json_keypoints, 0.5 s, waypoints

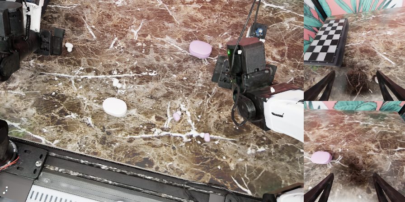R 327 -192 66, 75 -3 -66, -3 -100 1, 83. L 329 321 54, 80 9 -59, 3 -99 -10, 93. Camera -94 -70 700, 40 10 -91, 23 -97 0
{"right": {"points": [236.6, -188.9, 145.8, 328.1, -140.5, 66.1, 325.1, -243.7, 66.8]}, "left": {"points": [232.7, 310.7, 124.4, 331.0, 264.8, 48.0, 327.3, 377.5, 59.6]}}

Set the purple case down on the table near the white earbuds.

{"right": {"points": [258.2, -76.1, 162.6, 354.1, -34.9, 84.2, 343.1, -136.7, 84.2]}}
